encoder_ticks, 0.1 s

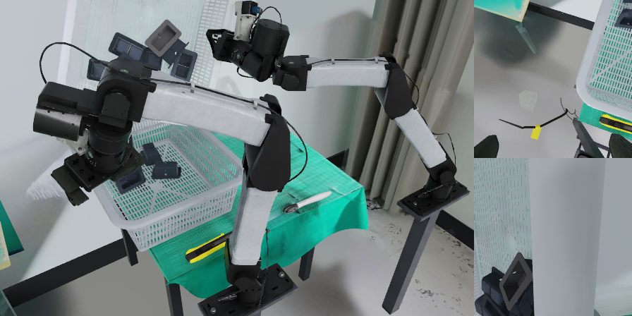R joints 57 130 129 14 47 15, 437 147 417, 97 17 15, 22 -89 -41, 17. L joints 65 82 101 -89 18 40, 163 537 302, 43 19 -88, 37 -93 -2, 92. Camera -435 606 781, 68 -41 -60, -52 -86 0
2700,3527,3515,2210,2583,2220,17,2786,2976,3203,1039,2253,2506,92

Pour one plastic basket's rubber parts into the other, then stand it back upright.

2711,3594,3511,2406,2658,1990,0,2786,2976,3203,1039,2253,2506,92
